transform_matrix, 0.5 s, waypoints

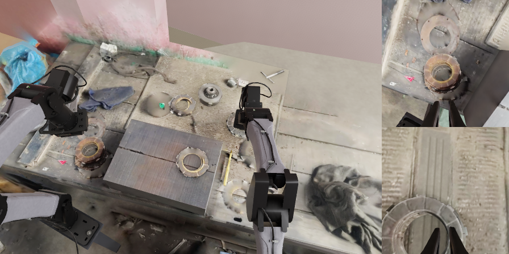R 581 -65 31, 53 4 -85, 21 -97 9, 14. L 227 391 151, 18 13 -97, 58 -82 0, 14. Camera 8 -110 861, 47 24 -85, 45 -89 0
right matrix: 0.825 0.206 0.526 0.581 0.221 -0.975 0.036 -0.065 0.520 0.087 -0.849 0.031; gripper: 0.014
left matrix: 0.796 0.577 0.183 0.227 0.562 -0.817 0.132 0.391 0.226 -0.002 -0.974 0.151; gripper: 0.014

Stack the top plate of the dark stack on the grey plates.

right matrix: 0.823 0.205 0.529 0.585 0.220 -0.975 0.035 -0.075 0.523 0.088 -0.848 0.028; gripper: 0.013
left gripper: 0.013
